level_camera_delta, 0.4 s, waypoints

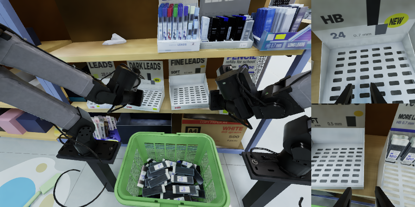R 212 317 443, 0 40 92, 100 -2 1, 39. L -108 348 521, 23 55 81, 94 8 -32, 30. Camera 405, -5 61 79, 100 8 0

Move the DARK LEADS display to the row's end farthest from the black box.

R500500500500500500499 L564461506518486477501
